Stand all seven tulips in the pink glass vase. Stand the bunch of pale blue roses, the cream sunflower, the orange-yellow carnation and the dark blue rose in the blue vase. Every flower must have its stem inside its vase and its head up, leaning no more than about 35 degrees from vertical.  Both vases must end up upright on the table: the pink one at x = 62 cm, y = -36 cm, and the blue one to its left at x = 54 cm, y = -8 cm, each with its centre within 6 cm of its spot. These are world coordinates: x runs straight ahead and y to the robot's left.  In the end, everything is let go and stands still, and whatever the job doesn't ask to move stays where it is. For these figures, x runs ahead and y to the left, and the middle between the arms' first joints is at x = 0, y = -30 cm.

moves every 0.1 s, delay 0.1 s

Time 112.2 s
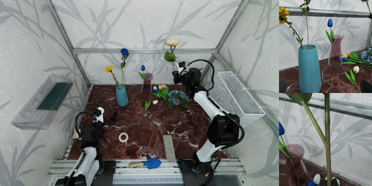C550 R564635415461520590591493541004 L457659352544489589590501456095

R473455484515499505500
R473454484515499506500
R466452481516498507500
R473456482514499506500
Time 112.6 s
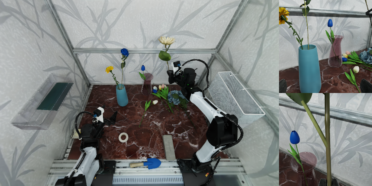C550 R553630413456515589589493545004 L457659352544489589590501456095

R475454482515499506500
R476454483515500507500
R469451481516499507500
R475454483515499507500
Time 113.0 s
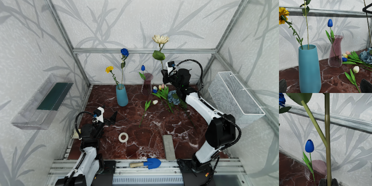C550 R542627410452509587587492548004 L457659352544489589590501456095

R476454484515499507500
R475453486515500508500
R467451484516499509500
R474455487514499508500
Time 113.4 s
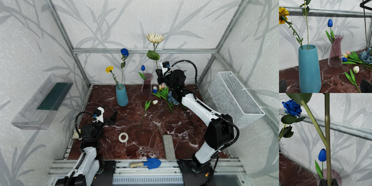C550 R531622406449502586585491551004 L457659352544489589590501456095

R474459489514499508500
R474461490514500508500
R467460488514499509500
R473463487513499508500
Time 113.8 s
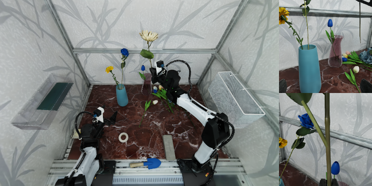C550 R518617403445493583583491555004 L457659352544489589590501456095

R475462487513499508500
R476460488514500508500
R468459487515499509500
R475464487513499507500
